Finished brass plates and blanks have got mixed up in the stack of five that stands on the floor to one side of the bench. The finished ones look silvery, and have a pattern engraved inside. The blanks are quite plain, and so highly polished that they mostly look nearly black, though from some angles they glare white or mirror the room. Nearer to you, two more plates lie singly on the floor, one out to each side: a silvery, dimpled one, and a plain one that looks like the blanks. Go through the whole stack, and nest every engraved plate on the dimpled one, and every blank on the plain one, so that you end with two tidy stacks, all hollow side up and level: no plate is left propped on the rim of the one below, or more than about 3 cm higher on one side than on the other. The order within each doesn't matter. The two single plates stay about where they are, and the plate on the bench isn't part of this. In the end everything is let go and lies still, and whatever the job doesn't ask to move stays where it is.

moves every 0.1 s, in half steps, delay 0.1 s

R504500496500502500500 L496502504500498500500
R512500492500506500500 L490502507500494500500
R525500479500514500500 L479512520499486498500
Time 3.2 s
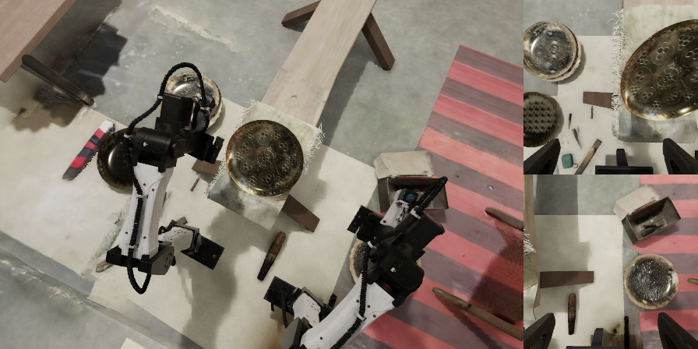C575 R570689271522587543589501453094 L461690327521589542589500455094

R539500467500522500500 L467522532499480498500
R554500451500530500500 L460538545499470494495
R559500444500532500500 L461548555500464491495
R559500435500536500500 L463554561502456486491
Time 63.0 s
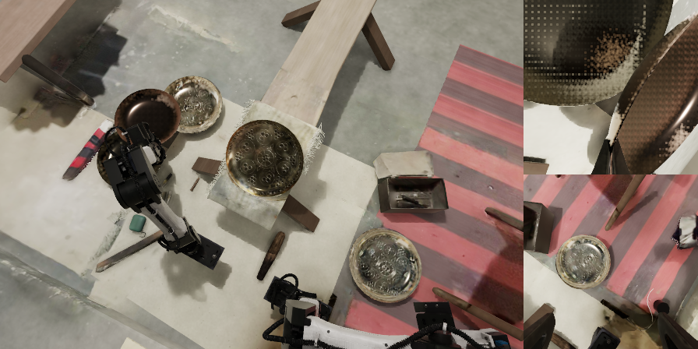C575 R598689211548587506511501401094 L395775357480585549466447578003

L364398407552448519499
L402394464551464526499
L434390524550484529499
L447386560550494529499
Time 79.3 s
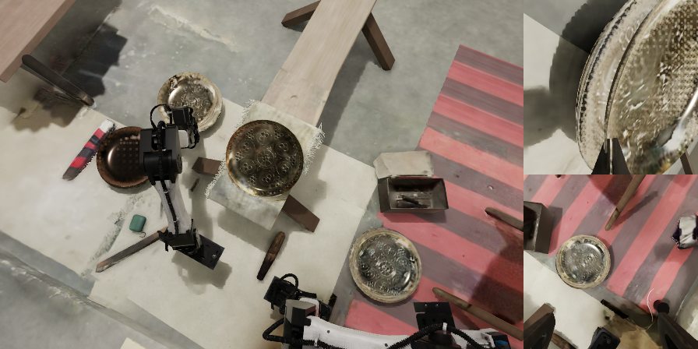C575 R598689211548588506511501401094 L427786382494582557491442581002

L492434551529502504499
L493426548529502504499
L493418548529502504499
L492394542529502504499
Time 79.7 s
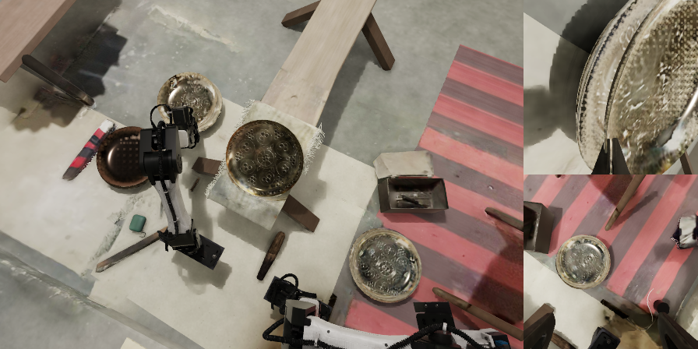C575 R598689211548588506511501401094 L427786382494582557490442581002

L492374538529502504499
L494350523527500504499
L493338513526500503499
L496336496524500504499
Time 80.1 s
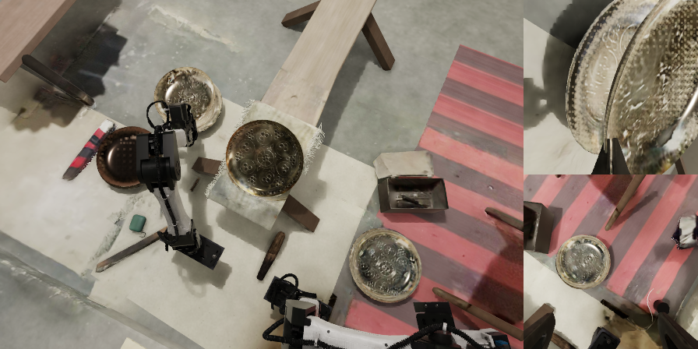C575 R598689211548588506511501401094 L427775381494580560490440579002

L496342484521500503499
L499352471520502504499
L500360464517502503499
L504366458515502504499
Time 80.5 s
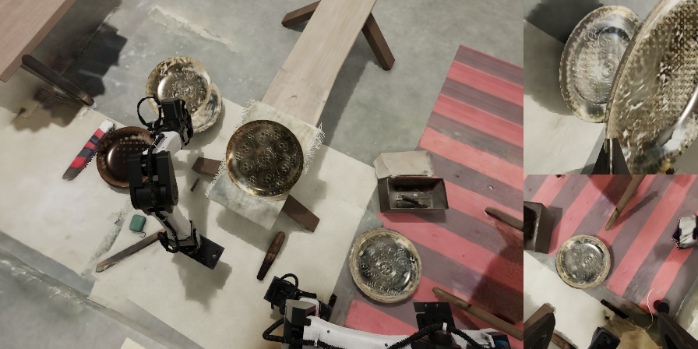C575 R598689211548588506511501401094 L428755375493577563490436576002

L505366457515502504499
L509364455518502504499
L513362451518504504499
L518358446520504504499
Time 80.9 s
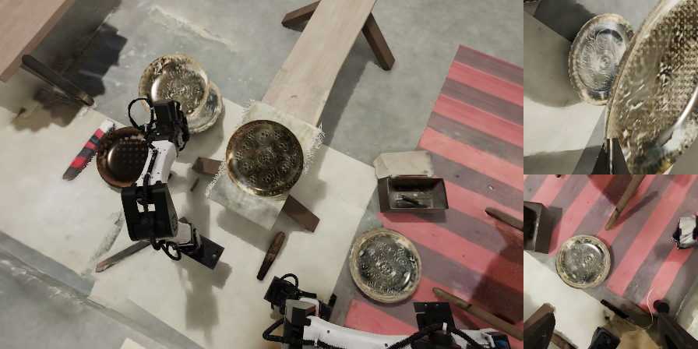C575 R598689211548588506511501401094 L429738365493576564490435576002

L521358440518506504499
L530354438518508504499
L536348437519510506499
L541336439521512505499
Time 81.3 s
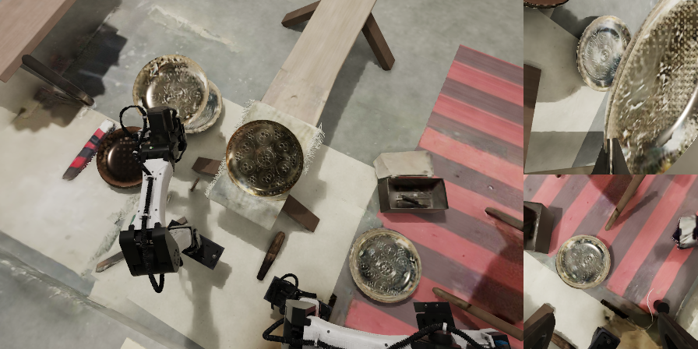C575 R598689211548588506511501401094 L431724353494575565491434575002

L527362469525508505499
L526360467527510504499
L532366462524512504499
L546358445521518505499
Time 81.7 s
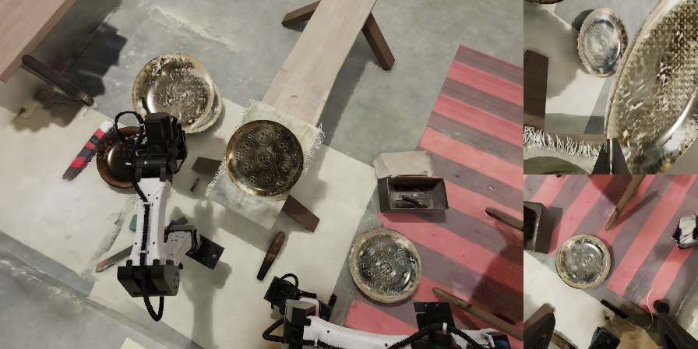C575 R598689211548588506511501401094 L437708341497574567496433574002

L555358445524522504499
L556366452526524503499
L553386458525522501499
L553402462521524501499
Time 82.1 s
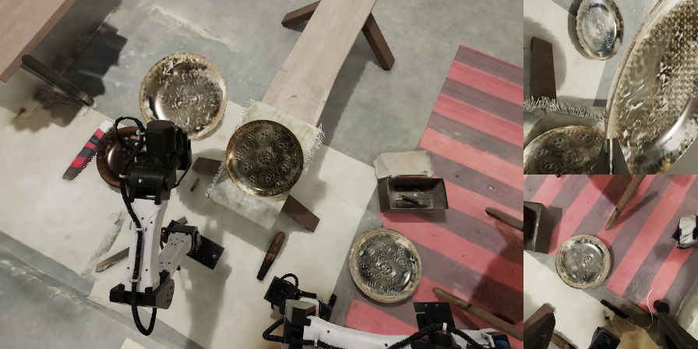C575 R598689211548588506511501401094 L445696331505573568504432573002

L556416465521526501499
L559418466520528499499
L564422468523532497499
L567422469524534495499
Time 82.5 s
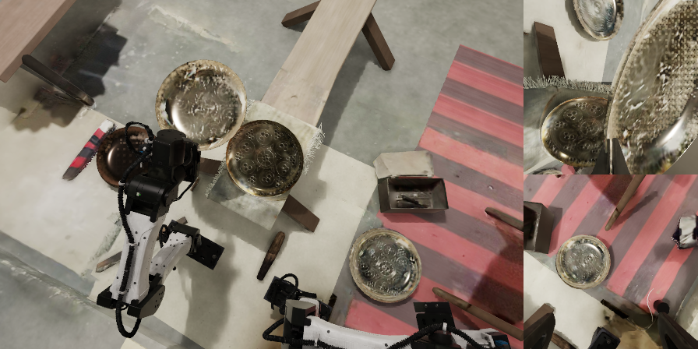C575 R598689211548588506511501401094 L456689320516574565518433572002

L571430471526536494499
L573436472525538492499
L575444476525538492499
L578448477524538490499
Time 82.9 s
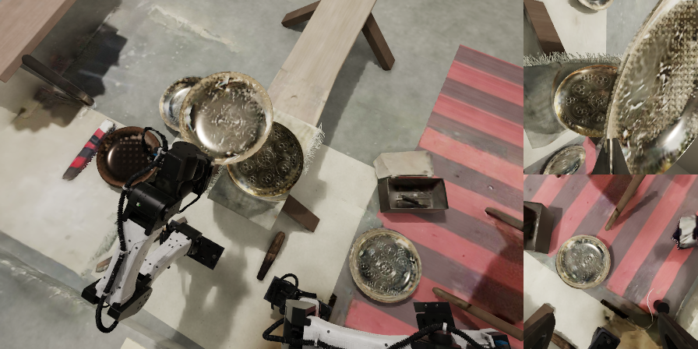C575 R598689211548588506511501401094 L467687311531574560533433566002

L580452476523538488499
L580460476522538487499
L580466478521536487499
L583474479520536486499
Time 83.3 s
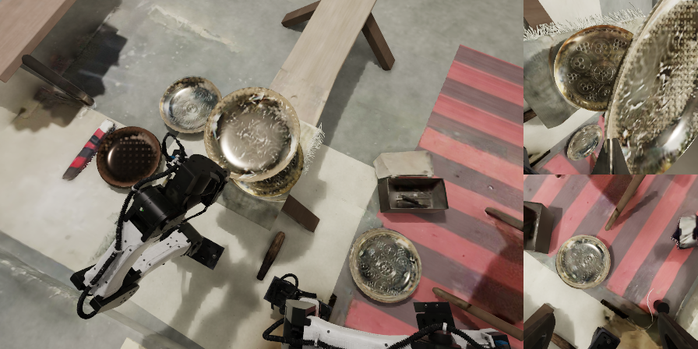C575 R598689211548588506511501401094 L478687302544574551548432556002

L590474479520536486499
L595472479521536483499
L599466479521534479499
L607466482520532477499
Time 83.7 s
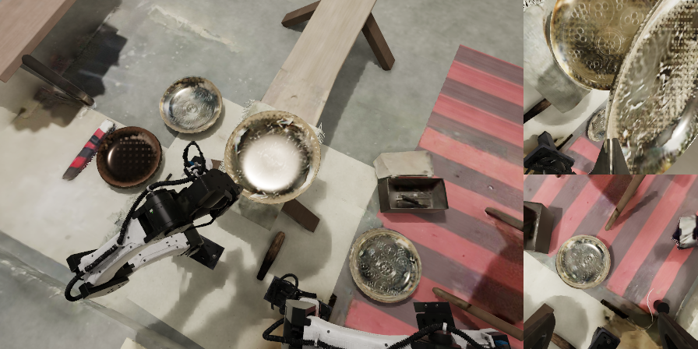C575 R598689211548588506511501401094 L486692293552576539562435545002

L611470485518530478499
L614474483515528477499
L616480482515526477499
L620480480515526477499
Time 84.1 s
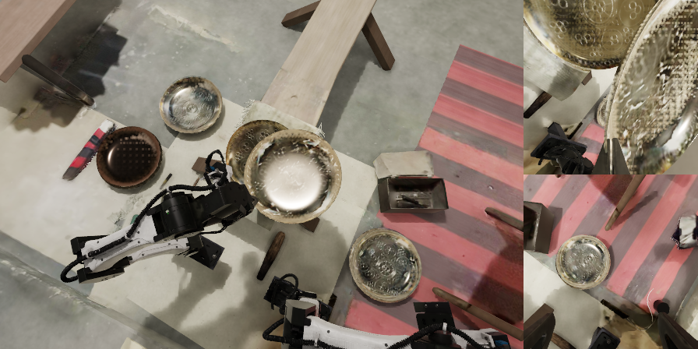C575 R598689211548588506511501401094 L496695286557577529569436533002

L622482479513524476499
L623482483512522474499
L623486483512520474499
L623490479512518474499
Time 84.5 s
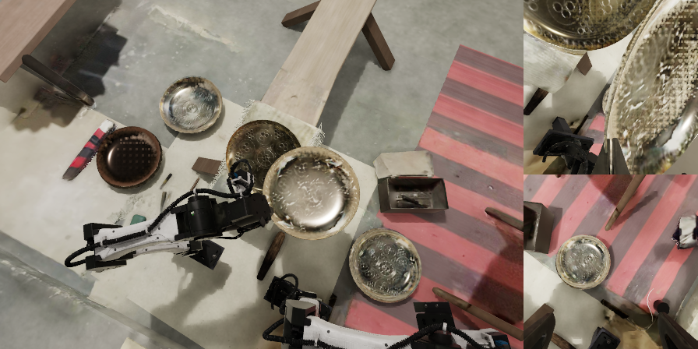C575 R598689211548588506511501401094 L507701280559578521574438524002

L626492475512518474499
L626494475512518474499
L626496479509514473499
L625500482509512473499
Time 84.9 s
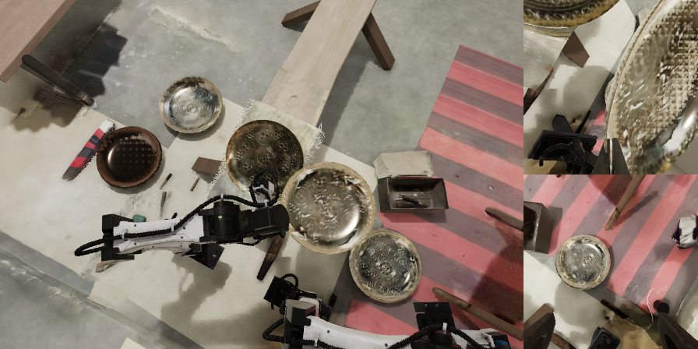C575 R598689211548588506511501401094 L518708274559579515578439516002

L624500480509512473499
L625502478509512473499
L624504476509512473499
L623504477509512473499
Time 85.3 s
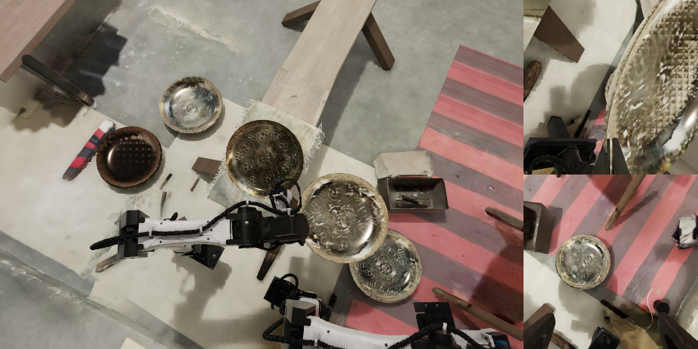C575 R598689211548588506511501401094 L528716270558581511580441511002

L623506477509512473499
L622508475507510474499
L622506475507510474499
L624502471509510473499
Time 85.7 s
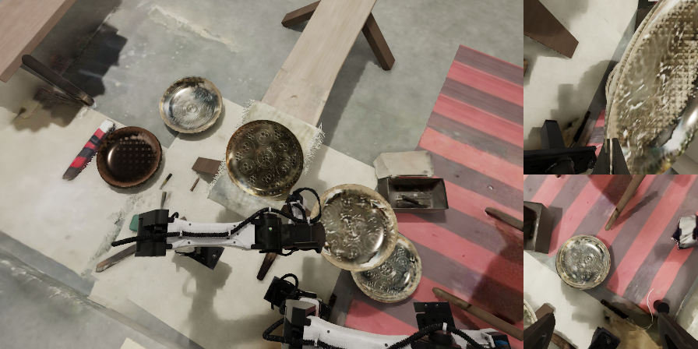C575 R598689211548588506511501401094 L538726265556582508582443508002

L629496471508510471499
L633486471506510468499
L638482471507510465499
L640482470506510463499
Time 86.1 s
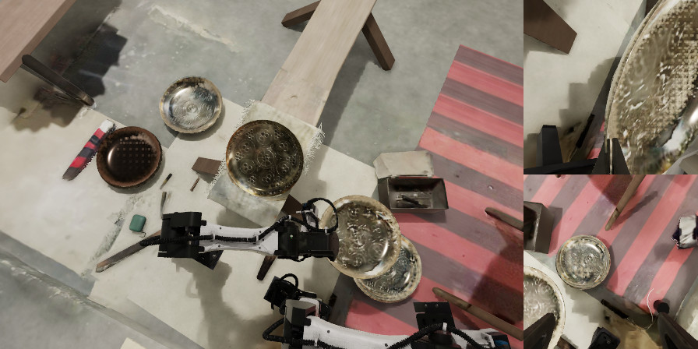C575 R598689211548588506511501401094 L547737261552585506585448504002

L636484468505510466499
L633492467506510468499
L630496464507510470499
L628500465505510470499
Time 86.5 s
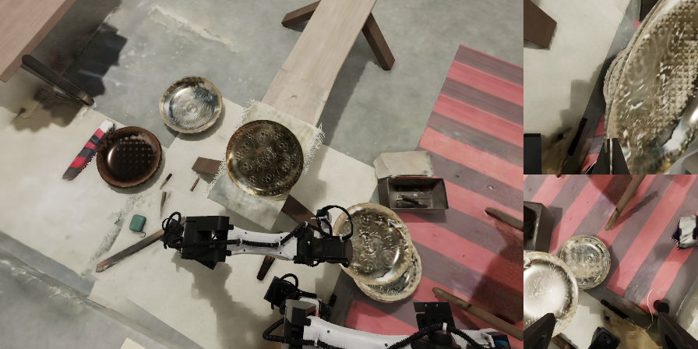C575 R598689211548588506511501401094 L556744257553585505585447502002

L627502463505510470499
L627504463505510470499
L625504464505510470499
L624506462505510470499
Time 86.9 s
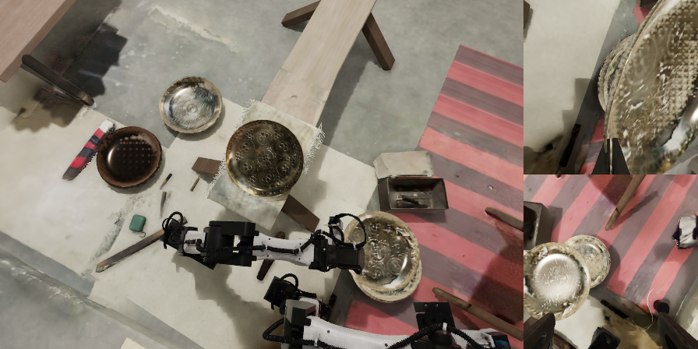C575 R598689211548588506511501401094 L567754252552585503585448499002

L622510462505510470499
L617510462505510470499
L599492470505508470499
L591490472505508470499
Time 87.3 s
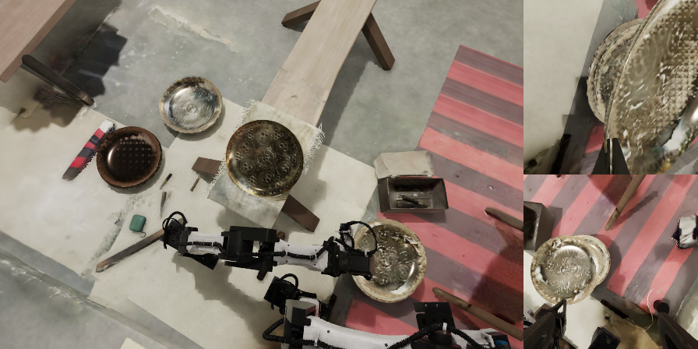C575 R598689211548588506511501401094 L577764248552585502585448496002

L589484476504506471499
L593486476503506470499
L588484479504506471499
L579484479504506471499
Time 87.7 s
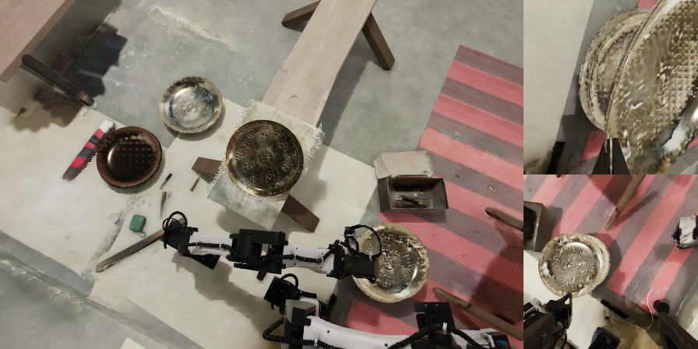C575 R598689211548588506511501401094 L581769246552585501585448495002

L572480479504506473499
L569478481504506471499
L569476481504506471499
L570476483504506471499
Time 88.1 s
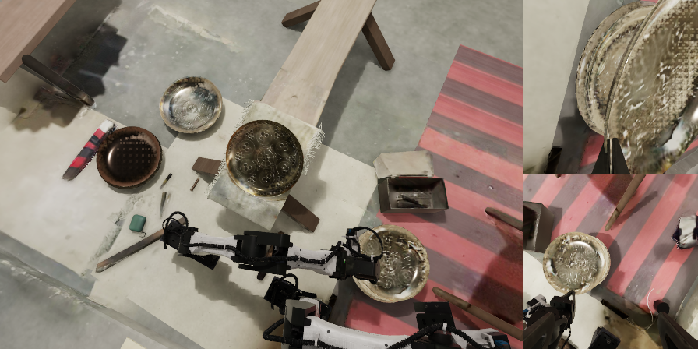C575 R598689211548588506511501401094 L583772245552585501585448495002

L572476482504506471499
L572474482504506471499
L567470482504506471499
L565464483504506471499
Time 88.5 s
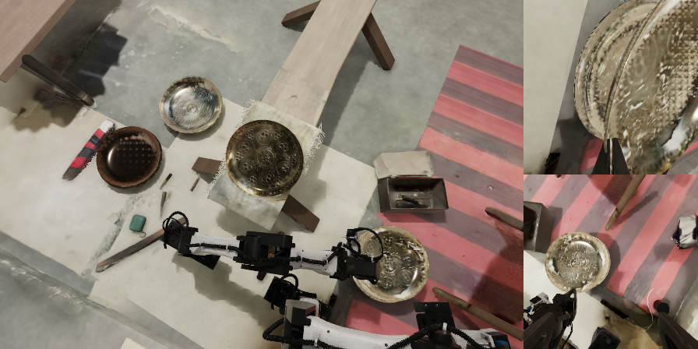C575 R598689211548588506511501401094 L584775245552586501585448495002

L564460484504506471499
L564460484504506471499
L564460486504504471499
L564460484504504471499
L558462487504504471499
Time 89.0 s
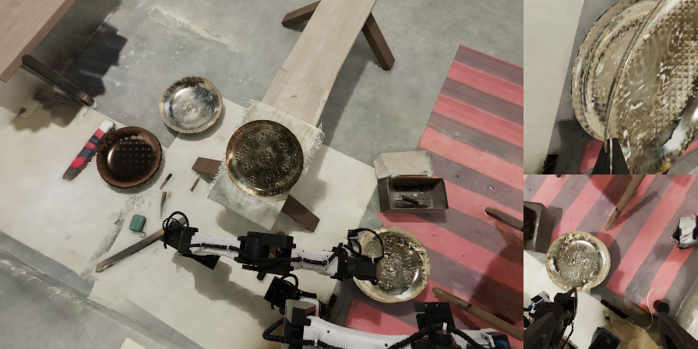C575 R598689211548588506511501401094 L585775244552585501585448494002

L551464490504504476499
L547468495503502479499
L545468496503502479499
L545470496503502479499
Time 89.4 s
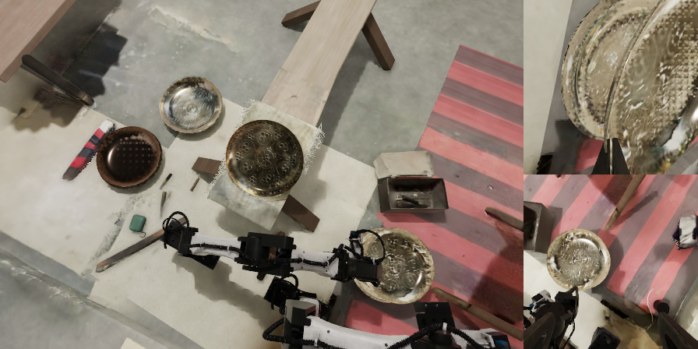C575 R598689211548588506511501401094 L587774243555584500584445493002

L543470496503502479499
L543470496503502479499
L536492500506502481499
L527514504509502487499
L523538506512504487499
L519558506513504491499
L516570505512504492499
L516572505509504491499
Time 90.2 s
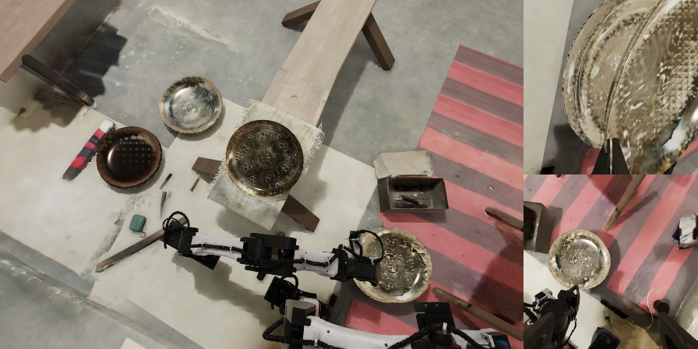C575 R598689211548588506511501401094 L587780244554584502584446490002

L519564502508504489499
L522556500506502486499
L521540501504502487499
L512536501506502490499
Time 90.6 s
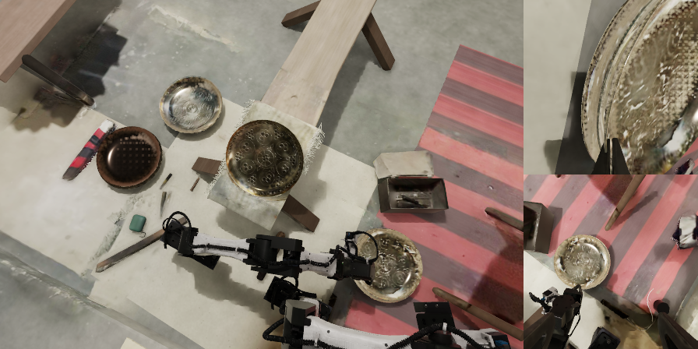C575 R598689211548588506511501401094 L586790244552585503585449489002

L492542502506504499499
L479552504505504506499
L477552503506504508499
L469558504506504513499
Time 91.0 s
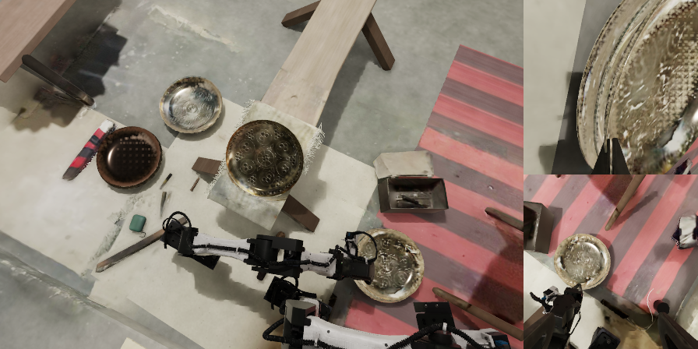C575 R598689211548588506511501401094 L587791245554584504584446489002

L462562504508504516499
L455566504507504519499
L451570504508504521499
L449572505506504521499
L443574506508504525499
L438578506507504528499
L432580507508506530499
L430582508508506530499
L432580507508506530499
L430582508508506530499
L430582508508506530499
L432580507508506530499
L432580507508506530499
L430582508508504530499
L432580507508506530499
L432580507508506530499
L430580508508506530499
L432580507508506530499
L432580507508506530499
L432580507508506530499
L432580507508506530499
L432580507508506530499
L432580507508504530499
L432578507508504530499
L432578507508504530499
